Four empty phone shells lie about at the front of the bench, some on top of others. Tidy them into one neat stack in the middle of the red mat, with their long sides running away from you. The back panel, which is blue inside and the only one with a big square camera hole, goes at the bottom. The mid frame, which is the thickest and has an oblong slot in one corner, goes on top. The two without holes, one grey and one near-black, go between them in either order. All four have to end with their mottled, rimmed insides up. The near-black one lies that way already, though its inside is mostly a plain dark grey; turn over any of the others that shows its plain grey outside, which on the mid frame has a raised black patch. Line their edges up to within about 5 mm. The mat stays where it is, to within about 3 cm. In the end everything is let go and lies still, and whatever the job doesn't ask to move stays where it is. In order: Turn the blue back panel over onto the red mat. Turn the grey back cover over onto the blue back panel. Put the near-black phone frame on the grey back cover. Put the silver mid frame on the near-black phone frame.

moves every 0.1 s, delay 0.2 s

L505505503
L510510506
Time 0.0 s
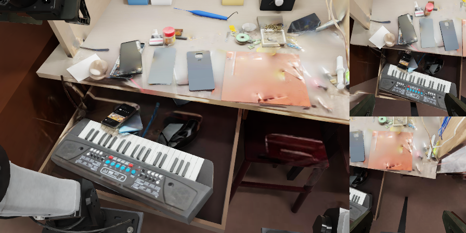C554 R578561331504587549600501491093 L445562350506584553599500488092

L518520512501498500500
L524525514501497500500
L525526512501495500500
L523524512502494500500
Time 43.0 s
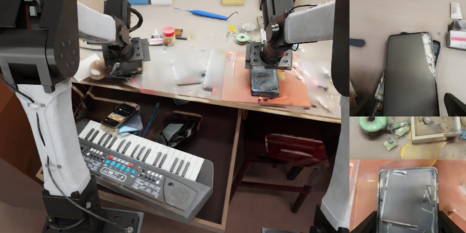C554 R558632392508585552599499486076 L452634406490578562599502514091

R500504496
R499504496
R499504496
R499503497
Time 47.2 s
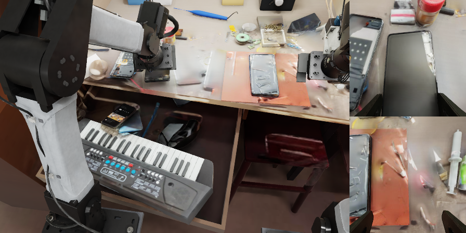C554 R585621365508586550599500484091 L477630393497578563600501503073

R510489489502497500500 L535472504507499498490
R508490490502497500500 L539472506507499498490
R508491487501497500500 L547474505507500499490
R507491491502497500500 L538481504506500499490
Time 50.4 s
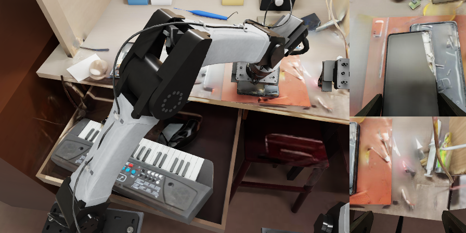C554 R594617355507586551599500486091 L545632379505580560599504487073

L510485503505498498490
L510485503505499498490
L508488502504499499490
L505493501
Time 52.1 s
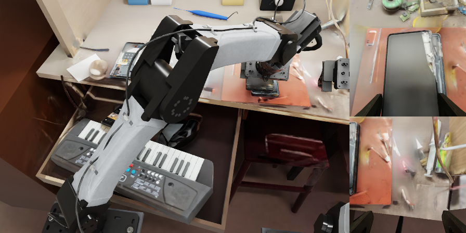C554 R594617355507586551599500486091 L552629381505577563599503488073

L509502502
L505503501
L504506501
L502505500
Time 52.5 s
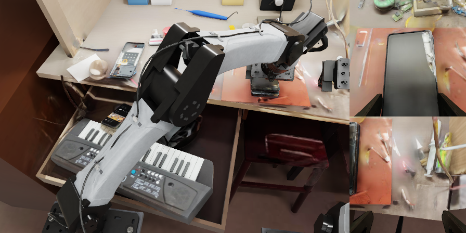C554 R594617355507586551599500486091 L555631382506577563599502488073

L502506501
L502505501
L502503501
L502502501
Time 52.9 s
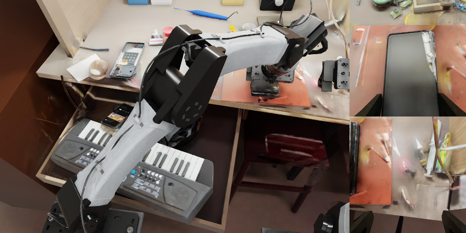C554 R594617355507586551599500486091 L555633382505578563599503489073

L501502500
L501502500
L501502500
L501502500
L500503500
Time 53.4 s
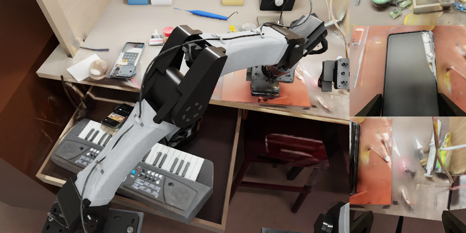C554 R594617355507586551599500486091 L556633382506577563599502489073

L499503499
L498503499
L498504499
L498504499
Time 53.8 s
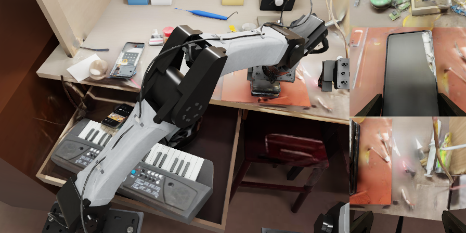C554 R594617355507586551599500486091 L556632382506577564599501489073

L498504498
L498503499
L499502499
hold
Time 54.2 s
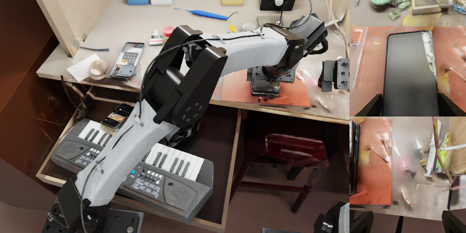C554 R594617355507586551599500486091 L556633382506577563599502489073

hold
L500500500499500500520
L500500500499500500520
L500500500499500500513
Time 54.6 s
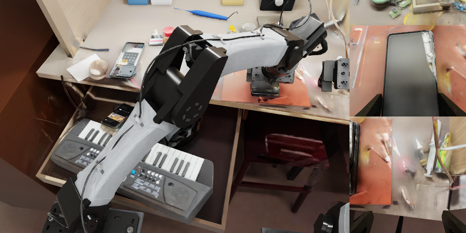C554 R594617355507586551599500486091 L556633382506577563599502489076

hold
hold
hold
L503489502501501497500
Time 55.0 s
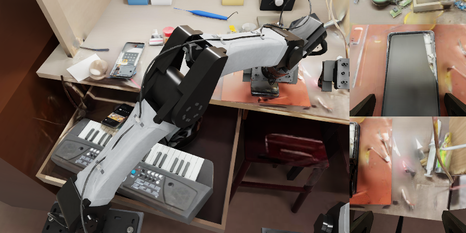C554 R594617355507586551599500486091 L556633382505577563599502489091

L504479503502501496500
L504470503503501494500
L505461504504501493500
L496456506505501492500
L488452509505501491500
L474456510504501493500
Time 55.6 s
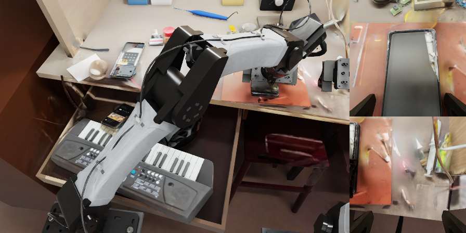C554 R594617355507586551599500486091 L556634382505578563599502489091

L462465514503502496500
L453477518
L451484517
L453485514501503499500
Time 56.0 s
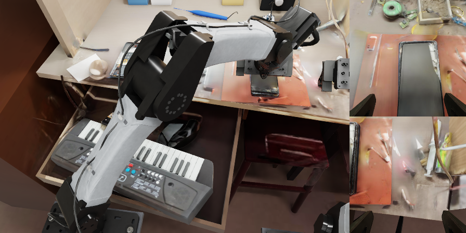C554 R594617355507586551599500486091 L549627384509575566599497489091

L455483512501504499500
L469479508501504498500
L469479509501504498500
L466481509502504498500
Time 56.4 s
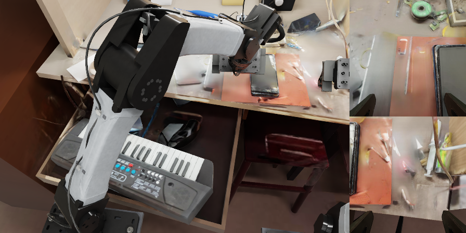C554 R594617355507586551599500486091 L534629388507576565599499490091

L458483511502504498500
L467482509502503498500
L467482509502503498500
L467482509502504498500
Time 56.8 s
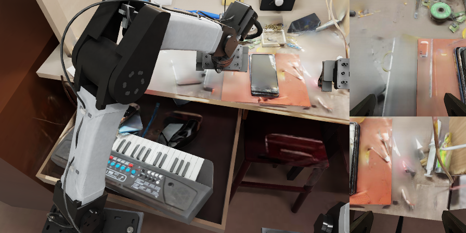C554 R594617355507586551599500486091 L523629391507576564599499489091

L459483510502504499500
L468482509502504498500
L468483508502504498500
L468483508503505498500
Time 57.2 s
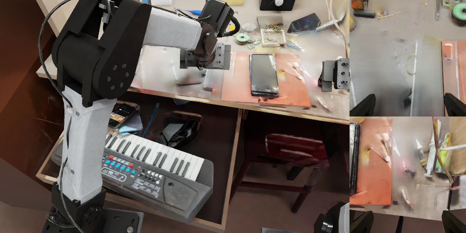C554 R594617355507586551599500486091 L512629394507577563599500489091

L460484509503504498500
L468483508503504499500
L468483507503504499500
L468483507503505498500
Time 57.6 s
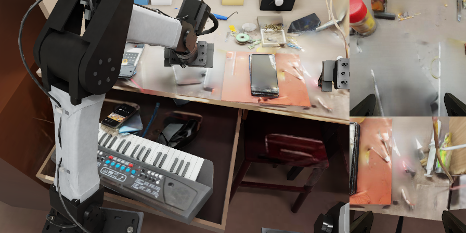C554 R594617355507586551599500486091 L500630397507577563599500489091

L460483509503505498500
L469483507503504498500
L470482507503505499500
L469483507503505499500
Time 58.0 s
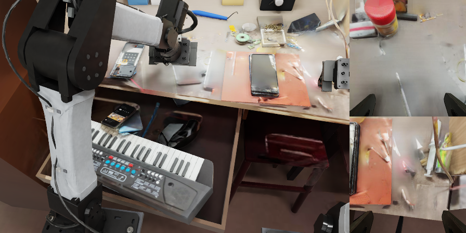C554 R594617355507586551599500486091 L489630400506578562599501489091

L461483509504505499500
L468483506504504498500
L470483506504505498500
L470483507504506498500
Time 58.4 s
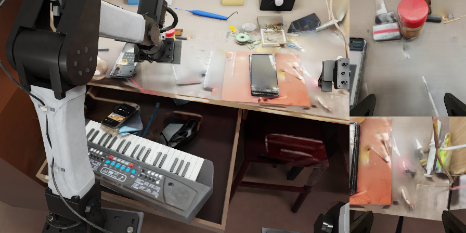C554 R594617355507586551599500486091 L478631403506578562599502489091

L463484509504505499500
L461485510504504499500
L467486510504505499500
L474487509504506499500
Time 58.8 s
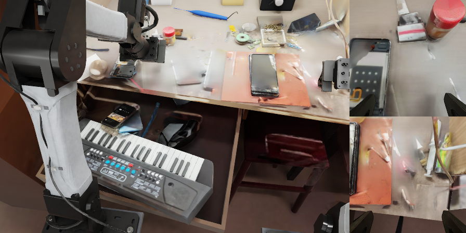C554 R594617355507586551599500486091 L466631405506579561599501488091

L480487509504506499500
L486488509504505499500
L488489509504504498500
L489491508503504498500
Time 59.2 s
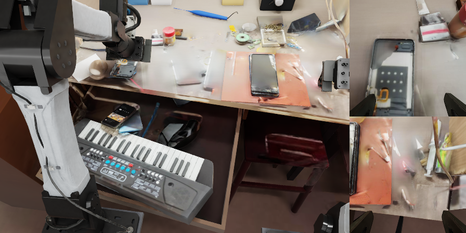C554 R594617355507586551599500486091 L457631407506579562599502487091

L489493507503503498500
L490493507503503499500
L491494506503503499500
L490494507503503499500
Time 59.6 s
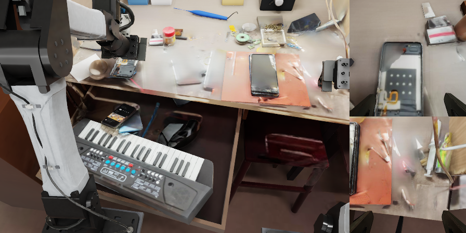C554 R594617355507586551599500486091 L454630408507578562599502486091

L490493507503503499500
L492492507503503498500
L496491507503503498500
L498492506503503498500
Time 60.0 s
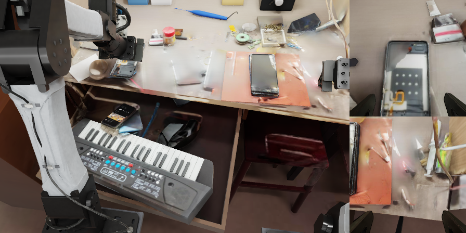C554 R594617355507586551599500486091 L451631408507578562599502486091

L498492505503502499500
L498493504502502499500
L498493504502502499500
L498493504502502499500
L498495502
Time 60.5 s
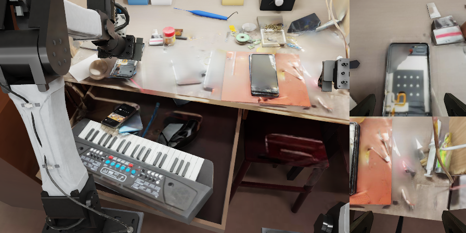C554 R594617355507586551599500486091 L451630409508578563599502485091

L500497501
L501498500
L501498500
L500498500
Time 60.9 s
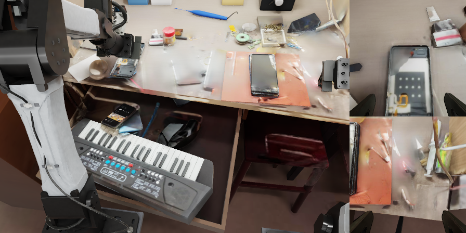C554 R594617355507586551599500486091 L450630410510577563599501483091

L500498500
hold
L500498500
L500498500
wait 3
L500502501501500500495
L500507501501500500494
L500512500
L500518497
L500523494497500500500
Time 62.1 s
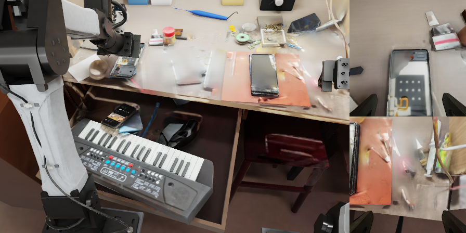C554 R594617355507586551599500486091 L450628412510575566599502483087

L500528492496500500500
L500532490494500500500
L499534488493500500500
L500532488494500500500
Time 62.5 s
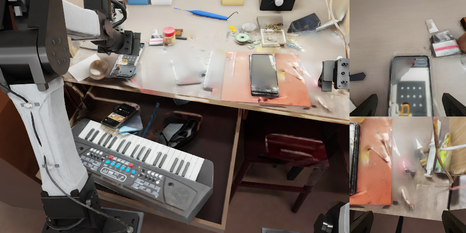C554 R594617355507586551599500486091 L450628414510572568599502483086

L500528489495500500500
L500525489494500500500
L500523489494500500500
L500523489494500500500
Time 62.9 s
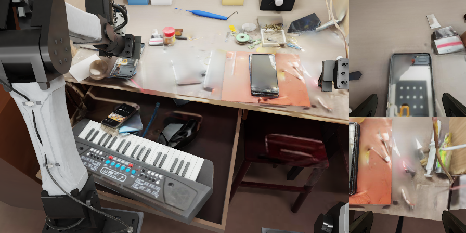C554 R594617355507586551599500486091 L450631413510573568599502483086

L500522489494500500500
L500522489494500500500
L500520490495500500500
L500513493497500500500
L500505497
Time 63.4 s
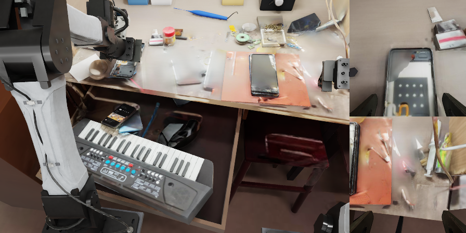C554 R594617355507586551599500486091 L450634412510575566599502483086

hold
hold
L500498501
hold
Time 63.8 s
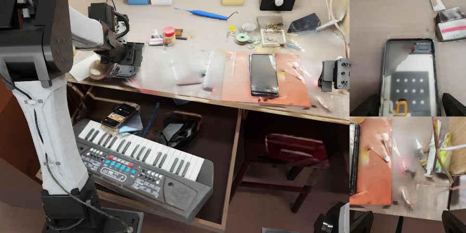C554 R594617355507586551599500486091 L450637410510576564599501483086

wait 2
L500499501500500500479
L500499501500500500479
L500499501500500500490
L500499501500500500493
L500499501500500500493
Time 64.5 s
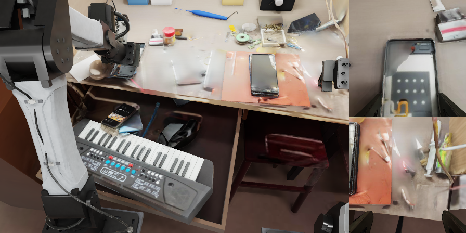C554 R594617355507586551599500486091 L450637410510576564599501483073

L500499501500500500493
L500490502502500500490
L500481503504500500490
L500472505506500500490
L500462506508500500490
L509457502509500500490
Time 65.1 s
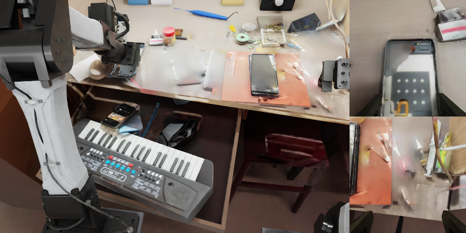C554 R594617355507586551599500486091 L450637410510576564599501483073

L519453497510500500490
L529461489507499500490
L539472484505499500490
L543479481503498500490
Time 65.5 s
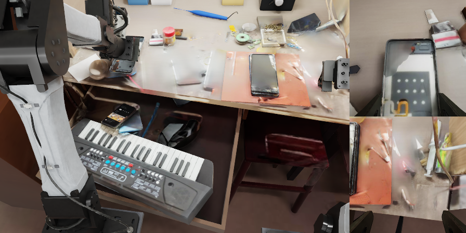C554 R594617355507586551599500486091 L452630410510573568599502483073

L527482486503497500490
L525480488504495500490
L528480487504495500490
L535480484504495500490
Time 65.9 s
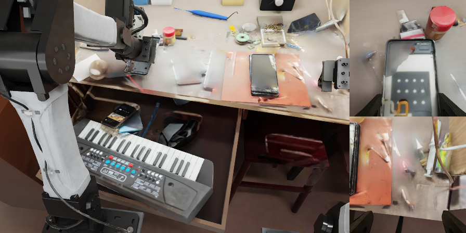C554 R594617355507586551599500486091 L465628405512573567598502480073

L529481487504496500490
L528481489503495500490
L530482490503494500490
L536482489503494500490
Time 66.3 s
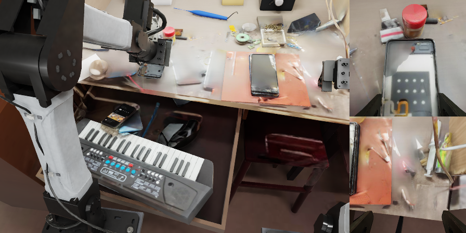C554 R594617355507586551599500486091 L476628400512574567598502480073

L530479494504496499490
L530478497505495499490
L533476500505494499490
L540476500506494499490
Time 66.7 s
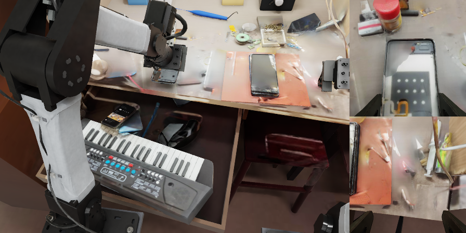C554 R594617355507586551599500486091 L487629395510576564598503481073

L534481501505496498490
L532488500503495499490
L533493498501494500490
L540492498502494500490
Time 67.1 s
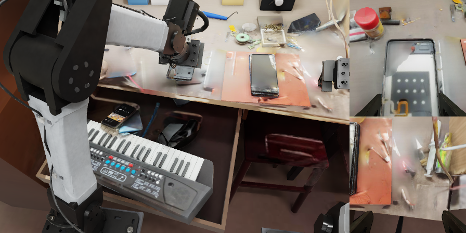C554 R594617355507586551599500486091 L498625394510574566598503482073

L534490499504496499490
L533489499504495499490
L534490498503495500490
L541490498503495500490
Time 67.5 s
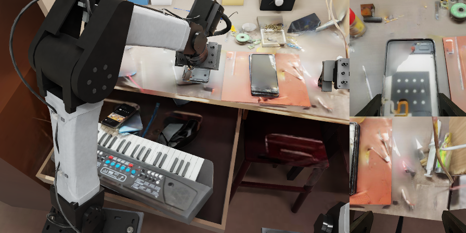C554 R594617355507586551599500486091 L509625391509575565598503483073

L534490498503496499490
L533490498503495499490
L535490497503494499490
L542490497504494499490
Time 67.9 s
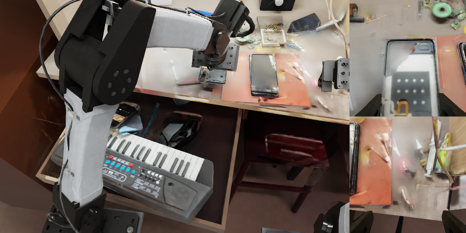C554 R594617355507586551599500486091 L521625389508576564598503483073

L535490496504496499490
L533491497504496498490
L529492498503495499490
L529493499504495499490
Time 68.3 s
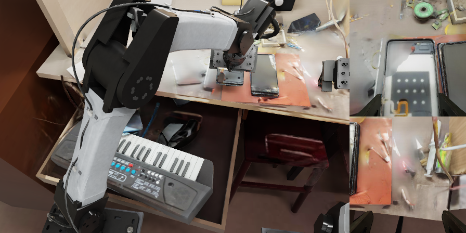C554 R594617355507586551599500486091 L532625387508577564599504484073

L528494496504496499490
L523493496504496499490
L518493498504496499490
L515494499504496499490
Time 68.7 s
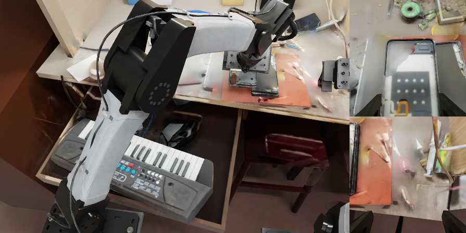C554 R594617355507586551599500486091 L541626386507577563599503485073

L513495499504497500490
L512496498503497500490
L512496498503498500490
L512495498504498500490
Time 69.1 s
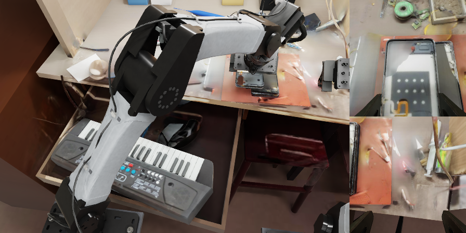C554 R594617355507586551599500486091 L545627385506577564599503487073

L512495498504498500490
L510495498504498500490
L507494499503498500490
L505493501503497500490
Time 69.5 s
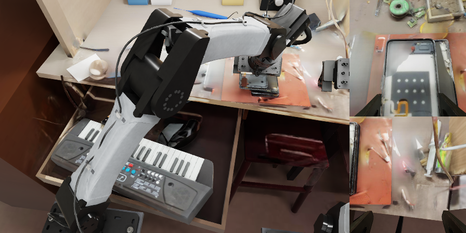C554 R594617355507586551599500486091 L547628384506577564599503487073

L504492501504497500490
L504492501504498500490
L504493501504498500490
L504494501503499500490
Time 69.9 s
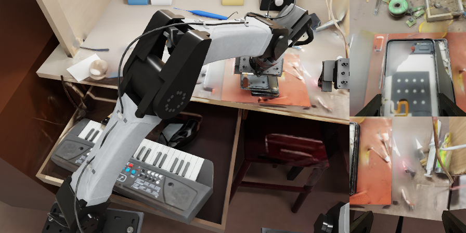C554 R594617355507586551599500486091 L548628384506577564599503487073

L503495500
L501498500
hold
hold
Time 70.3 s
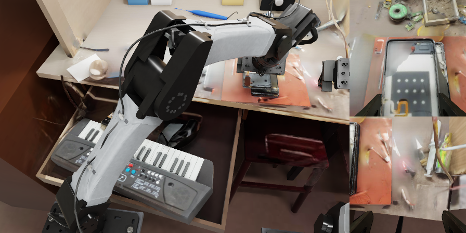C554 R594617355507586551599500486091 L549626384505575566599503488073

hold
hold
L506502501
L512503502499500499490
L516505503
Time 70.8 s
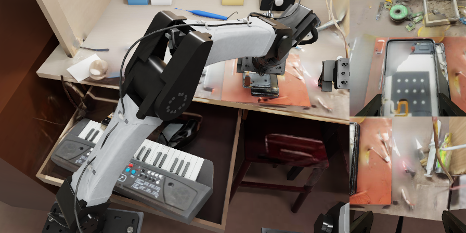C554 R594617355507586551599500486091 L549626385505575566599504489073

L516505502499500498490
L515504502
L512502502499501498490
L510502501
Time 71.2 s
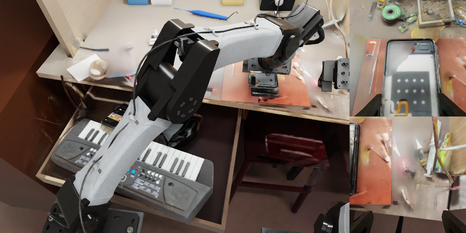C554 R594617355507586551599500486091 L553627386505575566599503489073

L506504500
L505507499
L504507498
L504507498
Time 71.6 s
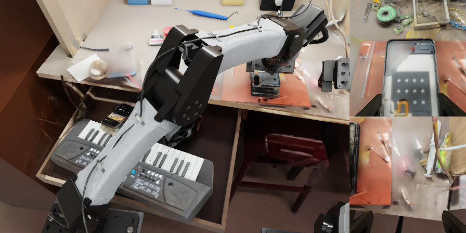C554 R594617355507586551599500486091 L556628387505575566599503489073

L504506499
L504504499
L503504499
L502505498
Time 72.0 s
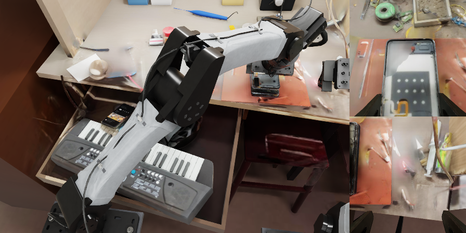C554 R594617355507586551599500486091 L556630387505575566599503489073

L502505498
L502505498
L501505497
L501506497
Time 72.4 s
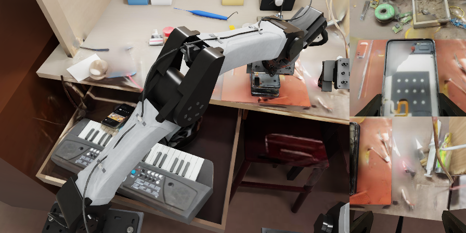C554 R594617355507586551599500486091 L556629387506575566599502489073

L500506497
L500505497
L499504498
L500503499
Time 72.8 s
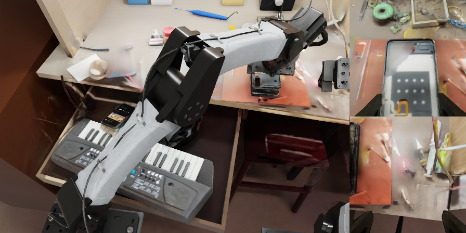C554 R594617355507586551599500486091 L557630387506575566599502488073

L500501499
hold
hold
L500500500500500500520
